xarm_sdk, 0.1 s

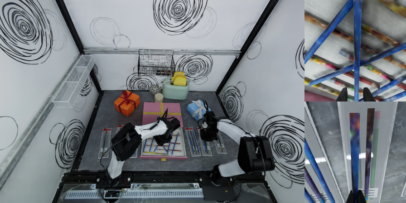R 232 -291 51, -2 -1 -100, -10 -99 1, 6. L 209 10 57, 0 0 -100, 47 -88 0, 20. Camera -117 97 884, 64 -2 -77, -1 -100 2
right.set_servo_cartesian([232.0, -291.2, 50.6, 179.5, 0.9, -6.0])
right.set_gripper_position(52)
left.set_servo_cartesian([209.1, 9.9, 56.9, 180.0, 0.1, 28.2])
left.set_gripper_position(177)

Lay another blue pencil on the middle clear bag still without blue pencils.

right.set_servo_cartesian([234.9, -289.7, 28.8, 180.0, 0.8, -4.3])
right.set_gripper_position(0)
left.set_servo_cartesian([210.2, 9.6, 39.3, 180.2, -0.3, 28.7])
left.set_gripper_position(179)
